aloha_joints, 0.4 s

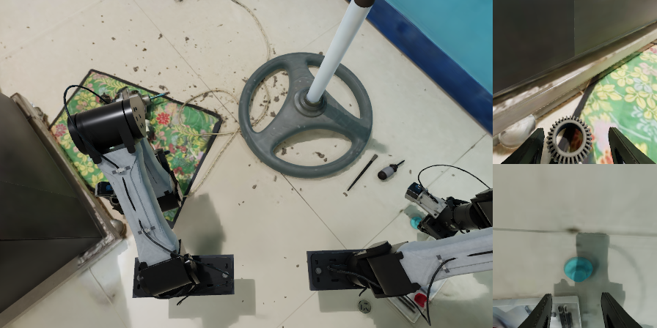R joints -69 126 47 -11 0 -109, 100 -445 54, -1 0 -100, 65 -76 0, 48. L joints 17 151 28 62 -57 -58, 199 394 57, 1 88 -47, 100 1 4, 65. Camera 60 64 859, 26 -3 -96, -4 -100 2
[0.305, 2.630, 0.497, 1.076, -0.994, -1.020, 0.70, -1.197, 2.198, 0.814, -0.190, 0.002, -1.903, 0.52]

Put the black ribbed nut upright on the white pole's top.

[0.314, 2.723, 0.535, 1.097, -0.990, -1.007, 0.72, -1.197, 2.198, 0.814, -0.190, 0.002, -1.903, 0.52]
